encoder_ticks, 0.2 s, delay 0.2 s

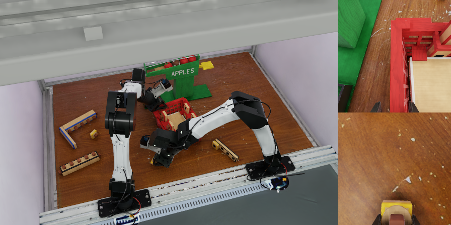R joints 78 116 77 -24 10 19, 142 143 32, 28 38 -88, 82 -58 1, 30. L joints -20 110 77 -29 38 49, 381 54 104, 13 -71 -69, -98 -19 0, 27. Camera -598 311 1164, 65 -19 -74, -27 -96 1
2937,3363,2924,1771,2167,2265,30,1818,3295,2928,1713,2481,2605,27

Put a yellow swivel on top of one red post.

2937,3331,2929,1741,2167,2265,0,1818,3295,2928,1713,2481,2605,28
